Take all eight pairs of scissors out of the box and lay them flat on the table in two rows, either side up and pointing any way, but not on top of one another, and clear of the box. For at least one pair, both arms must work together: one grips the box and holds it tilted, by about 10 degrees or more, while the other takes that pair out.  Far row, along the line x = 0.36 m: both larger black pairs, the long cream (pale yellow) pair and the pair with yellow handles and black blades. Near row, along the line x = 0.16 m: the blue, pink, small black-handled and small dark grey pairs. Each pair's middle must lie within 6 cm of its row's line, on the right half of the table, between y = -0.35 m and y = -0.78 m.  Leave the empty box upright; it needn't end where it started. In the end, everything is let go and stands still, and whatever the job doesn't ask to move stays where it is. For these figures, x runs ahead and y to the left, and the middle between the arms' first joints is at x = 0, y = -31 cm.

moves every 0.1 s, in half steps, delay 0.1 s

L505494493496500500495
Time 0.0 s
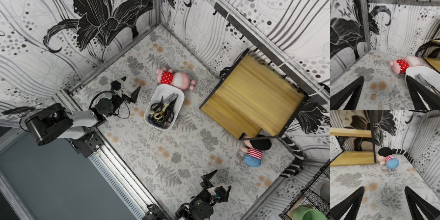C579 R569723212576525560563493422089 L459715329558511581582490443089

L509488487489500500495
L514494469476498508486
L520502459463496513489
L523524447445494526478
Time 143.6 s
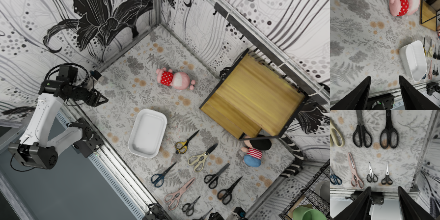C579 R556718169501600506567504426060 L426713307555583507571458444059

R486480497
R485482499
R486484497
R486486497
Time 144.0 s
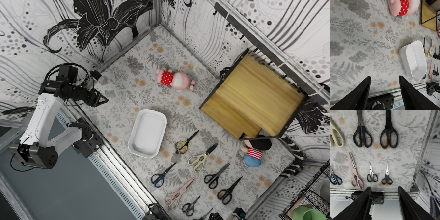C579 R556717169502600506567503426060 L426713307555583507571458444059

R486488497
R486488497
R486488497
R486488497
R486488497
R486488497
R488490498
R494494500
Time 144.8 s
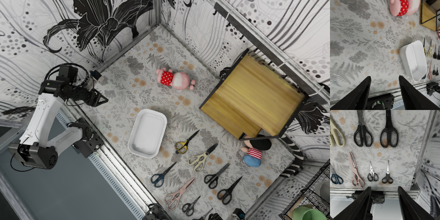C579 R555716169502600506566503425060 L426713307555583507571458444059

R497496501
R499496502
R499496502
R499496502
R500496500
R502496501
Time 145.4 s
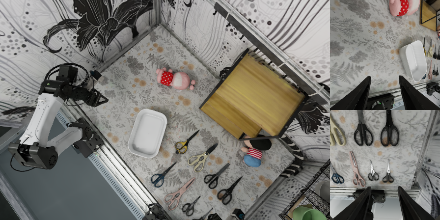C579 R554716168501600506565504424060 L426713307555583507571458444059

R502496501
R504496501
R504496501
R504496501
R504494501
R504496501
R504496501
R502496501
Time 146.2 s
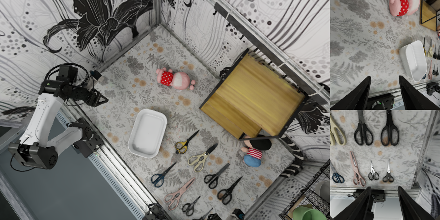C579 R554716168500600506565504424060 L426713307555583507571458444059

R502496501
R504496501
R504496501
R504496501
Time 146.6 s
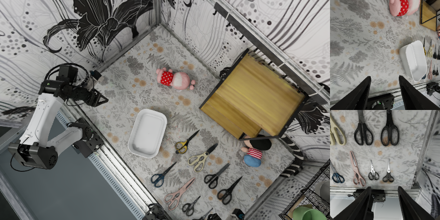C579 R554716168500600506565504424060 L426713307555583507571458444059

R504498501
R504498501
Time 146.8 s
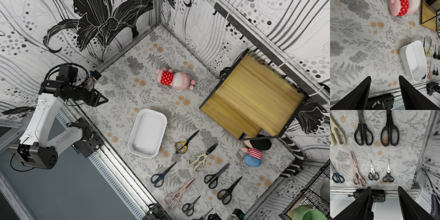C579 R554716168501600506565504424060 L426713307555583507571458444059

done
